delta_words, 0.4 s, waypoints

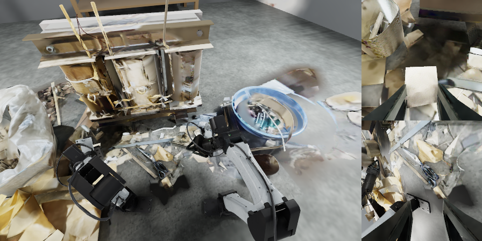R 48 621 330, -68 71 18, 71 70 -11, 40. L -483 740 397, -25 59 77, 94 -4 33, 37. Camera 829, -1 78 63, 100 1 0

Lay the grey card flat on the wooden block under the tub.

R right 0 close 1 L left 90 down 21 near 4 ccw 4 tipleft 1 close 37
